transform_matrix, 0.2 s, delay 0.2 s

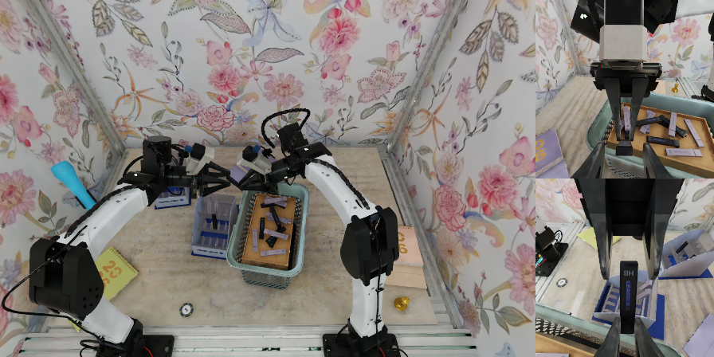R 363 10 259, -8 90 -43, 100 9 -1, 13. L 360 55 292, 9 -98 -19, -100 -9 1, 34. Camera -123 -61 884, 63 0 -78, 0 -100 -1
right matrix: -0.027 0.996 -0.084 0.363 0.431 0.087 0.898 0.010 0.902 -0.012 -0.432 0.259; gripper: 0.013
left matrix: 0.027 -0.996 0.089 0.360 -0.190 -0.092 -0.977 0.055 0.981 0.010 -0.192 0.292; gripper: 0.034

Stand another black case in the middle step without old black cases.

right matrix: -0.026 0.996 -0.083 0.363 0.433 0.086 0.897 0.009 0.901 -0.013 -0.434 0.259; gripper: 0.007
left matrix: 0.027 -0.996 0.088 0.359 -0.190 -0.092 -0.977 0.055 0.981 0.010 -0.192 0.292; gripper: 0.007
